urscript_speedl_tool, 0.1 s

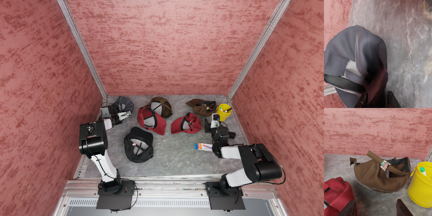R 337 737 505, -2 15 99, 100 -8 3, 46. L -300 819 597, 18 64 75, 30 69 -66, 23. Camera 890, 1 77 63, 100 -1 0

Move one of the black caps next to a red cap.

speedl(in_tool([0.000, 0.000, 0.000, 0.00, 0.00, 0.00]), a=5) # right
rq_move(124) # right
speedl(in_tool([0.046, -0.077, -0.074, -0.01, 0.02, 0.01]), a=5) # left
rq_move(255) # left
